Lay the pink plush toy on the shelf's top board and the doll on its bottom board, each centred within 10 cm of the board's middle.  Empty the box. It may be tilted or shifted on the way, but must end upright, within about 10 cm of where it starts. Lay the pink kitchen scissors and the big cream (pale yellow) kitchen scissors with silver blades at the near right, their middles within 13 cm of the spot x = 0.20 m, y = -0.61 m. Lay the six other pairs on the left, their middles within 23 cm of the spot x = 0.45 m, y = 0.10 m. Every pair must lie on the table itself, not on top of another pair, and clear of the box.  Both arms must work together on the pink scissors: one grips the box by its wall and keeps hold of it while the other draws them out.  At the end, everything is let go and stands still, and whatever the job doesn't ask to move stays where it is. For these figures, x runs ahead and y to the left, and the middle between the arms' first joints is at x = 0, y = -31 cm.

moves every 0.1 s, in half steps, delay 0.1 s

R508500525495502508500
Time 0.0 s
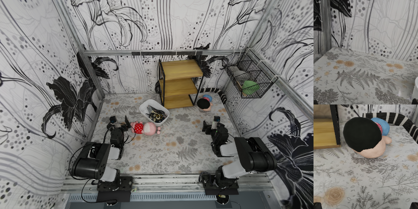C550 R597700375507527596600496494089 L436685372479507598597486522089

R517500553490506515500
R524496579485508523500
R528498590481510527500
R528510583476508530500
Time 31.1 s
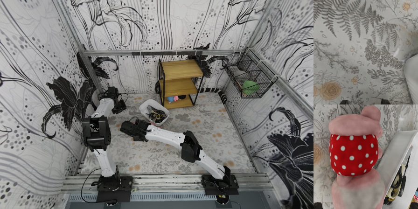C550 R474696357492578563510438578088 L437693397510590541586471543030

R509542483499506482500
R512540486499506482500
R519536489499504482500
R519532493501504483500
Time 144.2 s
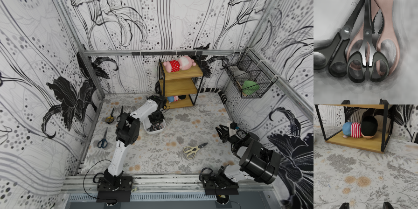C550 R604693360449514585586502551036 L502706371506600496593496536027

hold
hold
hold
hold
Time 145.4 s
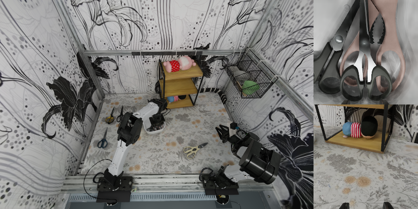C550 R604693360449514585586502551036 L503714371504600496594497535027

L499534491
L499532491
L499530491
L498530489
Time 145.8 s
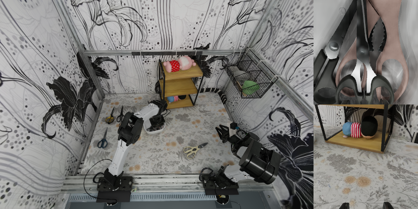C550 R604693360449514585586502551036 L503717372505600497594497534027

L497524488
L497520488
L496516489
L496514489
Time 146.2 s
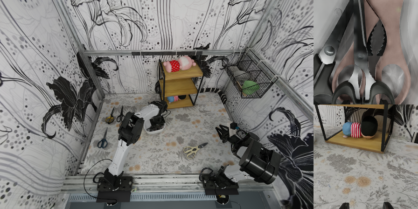C550 R604693360449514585586502551036 L503719372505600497594496534027

L495514487
L495514487
L496512489
L498506492
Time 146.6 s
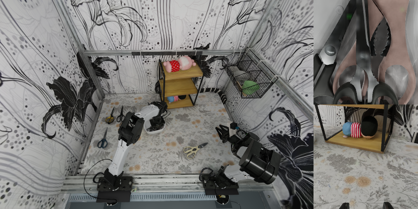C550 R604693360449514585586502551036 L503720371504600496594497534027

hold
hold
hold
L500500500499500498473
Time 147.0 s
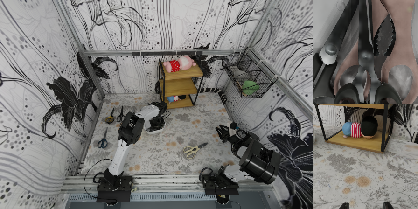C550 R604693360449514585586502551036 L503720370504600496594498534027

L500500500499500498473
L500498500499500498483
L500498500499500498483
L500498500499500498483
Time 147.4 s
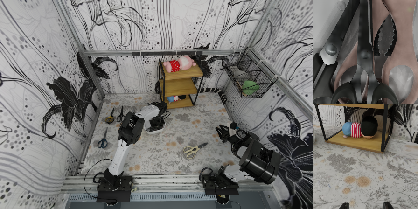C550 R604693360449514585586502551036 L503721370504600496594498534018

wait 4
L502472499503500498490
L502444499509500495490
L501406502514500492490
L501368502520500490490
L473354502517504493490
L443360501511508496490
L419400497506512499490
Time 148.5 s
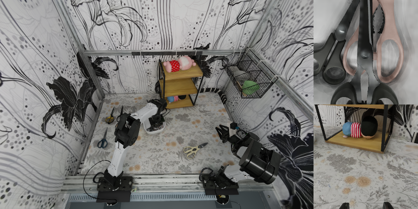C550 R604693360449514585586502551036 L502708369507600499594494533018

L400438492501512502490
L396462485499514503490
L425474484499514503490
L433474484503516501490
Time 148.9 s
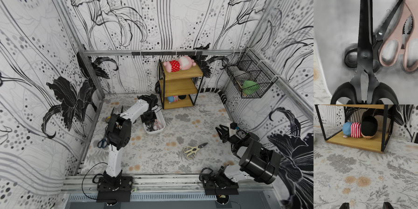C550 R604693360449514585586502551036 L487701368506600497595495530018

L431472485506516499490
L417472482509516499490
L431470494511512498490
L435476497513512499490
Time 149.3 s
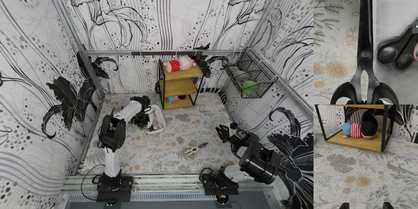C550 R604693360449514585586502551036 L475701363504600493597498526018

L434484495513514499490
L418494488512514500490
L432488496514512501490
L434490499514514501490
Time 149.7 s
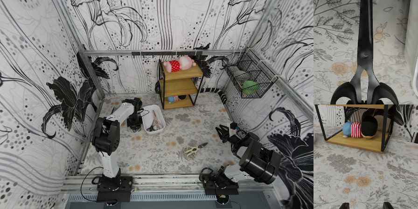C550 R604693360449514585586502551036 L464703360505600492597497522018

L433498498515516502490
L422506490513516502490
L432500496514512503490
L433500500514512503490
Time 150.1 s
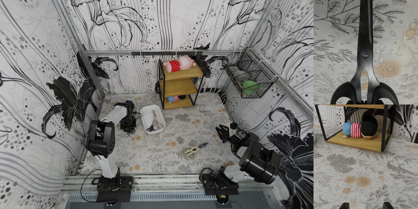C550 R604693360449514585586502551036 L454706356505600492598497519018

L433502500515516505490
L421510493514516503490
L431504497513512506490
L430504500515514505490
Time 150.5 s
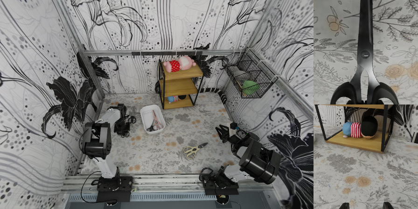C550 R604693360449514585586502551036 L443710352504600492599497515018

L429506502516518507490
L424508497515518505490
L430504500513514506490
L450510506514514508490
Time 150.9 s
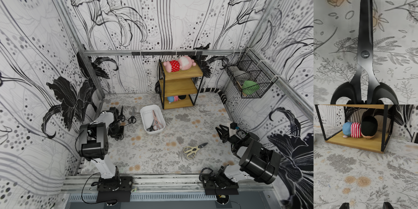C550 R604693360449514585586502551036 L433714349504600492599497511018

L467514510514514508490
L474520511513510506490
L473516514512506505490
L472514516510504506490
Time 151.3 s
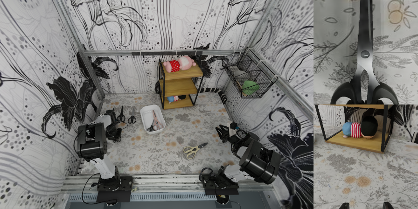C550 R604693360449514585586502551036 L429718347503600494600498506018

L476512514509504507490
L480514510506504506490
L481516507505504504490
L481514507505502504490
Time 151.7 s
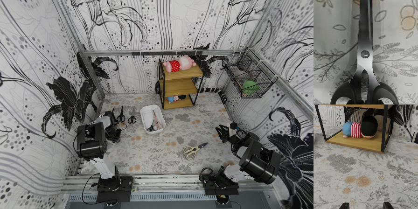C550 R604693360449514585586502551036 L427721347502600496600498505018

L481514507505502504490
L483508507505502504490
L486504508505502504490
L487500510505502504490
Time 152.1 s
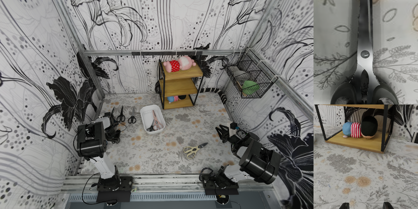C550 R604693360449514585586502551036 L426723347502600496600498504018

L488498507
L488498507
L489498504
L491498505
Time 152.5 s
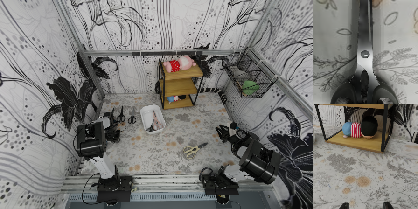C550 R604693360449514585586502551036 L426723348501600497600499503018

L493498504
L497498502
hold
hold
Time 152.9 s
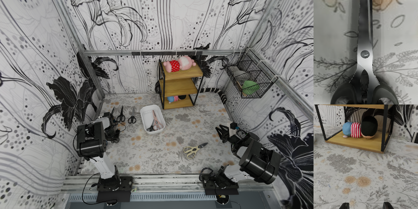C550 R604693360449514585586502551036 L425723348500600498600500503018

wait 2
R474502511491500496500 L501498502500498500514
R449506521482502492500 L501498502500500500508
R427508529475504489500 L501482502500498500506
R429512533468510489500 L501464502
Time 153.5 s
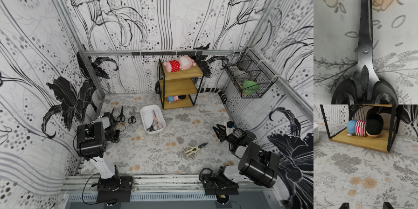C550 R597692362447518583584502554036 L425723348500600498600500503027

R440522536462516487500 L501450502
R446522539460520487500 L513434522503496498500
R448520538461522486500 L525428539504494495500
R446518534461522486500 L537430548503492493500
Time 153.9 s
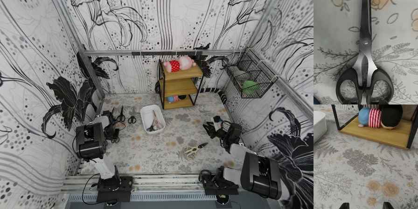C550 R582694366447534577583504556036 L424718349500600498600500504026

R473514525472522489500 L534450531499494494500
R472512524474522488500 L550470529495492491500
R462514522470522485500 L560484534493488488500
R435510524467518484500 L570488551492486486500
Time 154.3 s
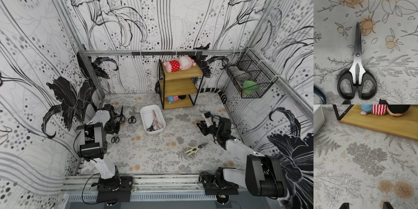C550 R572695369452548573586506551036 L428710356501600500600499506026

R459506522477516488500 L558492542495488487500
R467512515476520487500 L556488543495486487505
R462516511472522484500 L560486543495486487505
R438512513470518481500 L571482558495486487500
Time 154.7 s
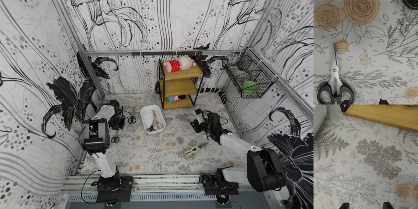C550 R562696371458560567587507549036 L435709364505600500599495511028

R430508516470518481500 L580482564496486486505
R438512513469522479500 L578480561496486486500
R441516510469522479500 L576482557495484487500
R440516508469522479500 L574482554495484487500
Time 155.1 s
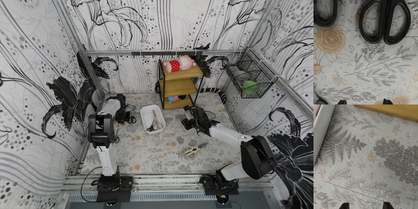C550 R547697373464573558588507546036 L445705376509600502598491515034

R439514506471520478500 L576484553492484486500
R437514507470520476500 L576486550492484486500
R464512503477518481500 L560492530491486489500
R464514503477518481500 L560494527491488489500
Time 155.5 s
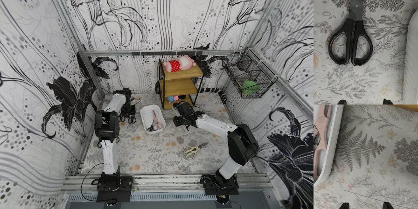C550 R532697375473583549591505541036 L455702387514599504597486520034

R460514498476516479500 L562494530491486489500
R440510508476516479500 L573490549495486487500
R455512499481512483500 L561496532494490490500
R461518488477512481500 L542502508490492492500
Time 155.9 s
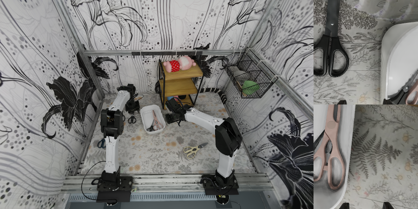C550 R521698377480589541593504537036 L463700395517598506595482525034

R461520486475514478500 L522506487490494494500
R446518495475514478500 L514506489491496496500
R460522487478512478500 L515506494493498497500
R479532473478510478500 L513506495493498497500
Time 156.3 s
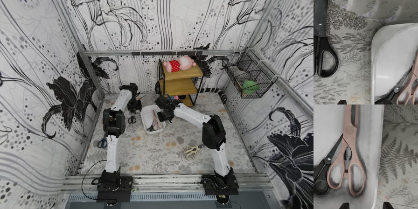C550 R512698378484593534594503534036 L465700395518598504594481527034

R496534470480512477500 L512506497
R496532474482510481500 L511504498
R497530479485510483500 L509502499
R499528479486508485500 L505500501
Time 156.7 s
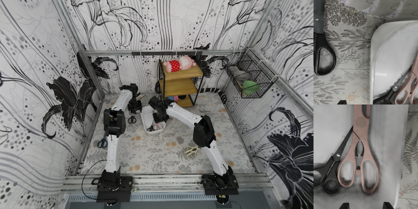C550 R505701375491596525595501530036 L466701395520598501594481529034

R499524482489506486500
R498522485490506487500
R497522483490504487500
R497524483490504487500
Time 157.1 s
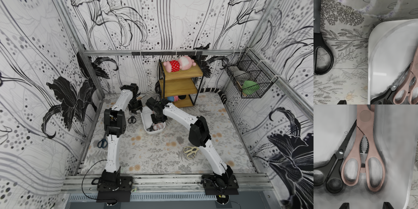C550 R503703374495598522596499528036 L467701395520598501594481529034

R500522484490504487500
R505520485491502489500
R511518487492502491500
R512514488495502491500
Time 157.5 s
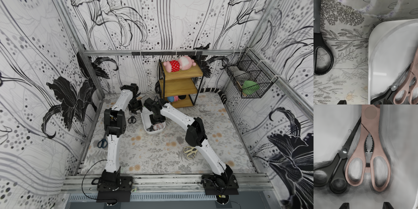C550 R501704373497598519596498527036 L467701395520598501594481529034

R508514490496502493500
R507514491496502493500
R506512494497500495500
R504510495
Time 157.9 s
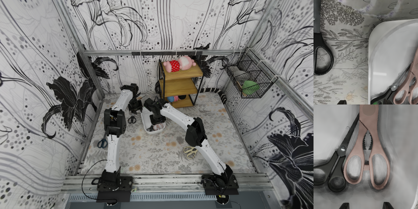C550 R502705372498598518596497526036 L467701395520598501594481529034

R502506499
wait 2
R504514507497502502500 L507514500
R504524511491504508500 L513530499
R505548513491504508500 L517544497
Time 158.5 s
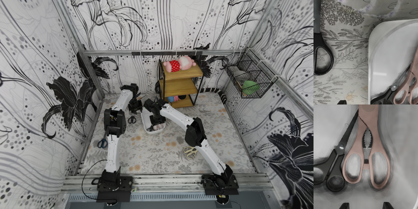C550 R502706372499599517596496526036 L467701395520598502594480529034

R504566514491504508500 L520548495
R503568517493504509500 L518540499
R495540519499502510500 L513526502
R491530520501500509500 L507526500
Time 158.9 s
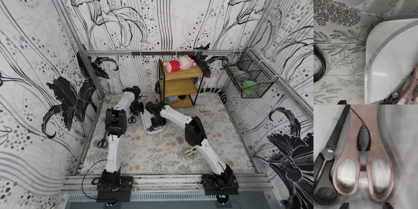C550 R504715372499599512597498525036 L469707394520598501594481528034

R490526518502500508500 L503524498
R495532515 L504526495
R500534512 L506526494
R500530512 L506526494
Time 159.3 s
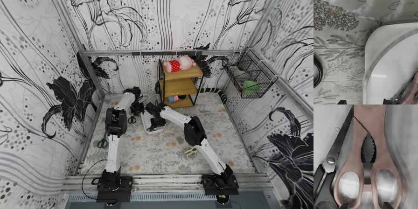C550 R502719373497599513597500525036 L470709395520598502594480528034

R500526512 L506524494
R500524512 L507524491
R502524511 L506524490
R503522510 L504522491
